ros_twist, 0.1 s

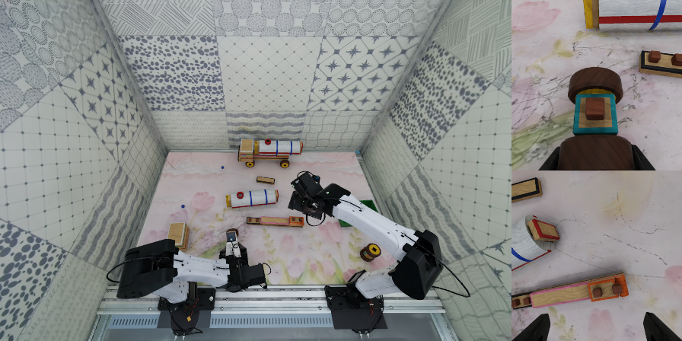R 293 -133 162, 43 3 -90, -30 -94 -18, 76. L 169 143 54, 80 11 -59, 13 -99 -2, 51. Camera -112 59 894, 63 -1 -78, -1 -100 0

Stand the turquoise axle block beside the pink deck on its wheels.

right_twist: {linear: {x: 0.000, y: 0.000, z: 0.000}, angular: {x: 0.00, y: 0.00, z: 0.00}}
right_gripper: {position: 0.076}
left_twist: {linear: {x: -0.008, y: 0.026, z: -0.047}, angular: {x: -0.04, y: 0.02, z: -0.02}}
left_gripper: {position: 0.011}
